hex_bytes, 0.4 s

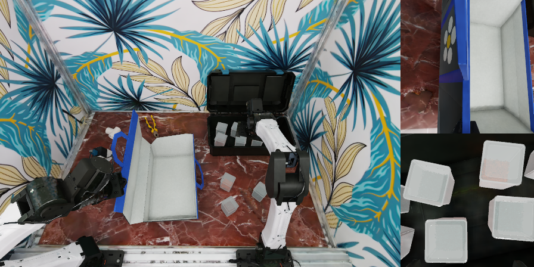R 231 761 601, 8 88 46, 97 3 -22, 77. L -238 613 291, 25 77 58, 94 -35 6, 5. Camera 884, 1 78 62, 100 -1 0

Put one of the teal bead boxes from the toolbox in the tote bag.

88878F8607C768E8172C781B6537BA768808791FFF
